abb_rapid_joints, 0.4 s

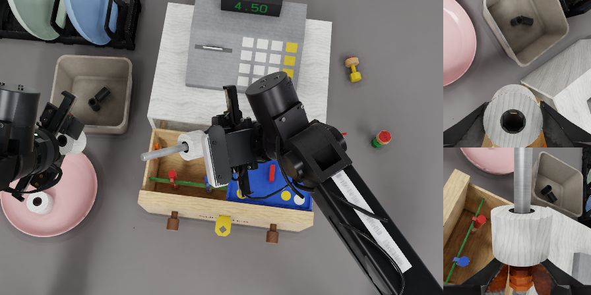R joints 33 107 107 -52 -30 -69, 362 31 230, 15 67 -72, 90 21 39, 20. L joints -10 86 97 -74 1 -70, 342 250 253, 42 -7 -90, 79 -47 40, 44. Camera 160 5 907, 28 0 -96, 6 -100 2
T_ROB_R: MoveAbsJ [33.2,106.6,106.8,-52.5,-29.9,-68.9], vmax, fine, tool0;
T_ROB_R: g_MoveTo 19.9;
T_ROB_L: MoveAbsJ [-9.8,85.9,97.4,-73.7,1.0,-70.0], vmax, fine, tool0;
T_ROB_L: g_MoveTo 43.8;

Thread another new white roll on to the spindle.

T_ROB_R: g_MoveTo 0.0;
T_ROB_L: MoveAbsJ [-22.9,85.0,110.9,-83.1,3.7,-76.4], vmax, fine, tool0;
T_ROB_L: g_MoveTo 0.0;
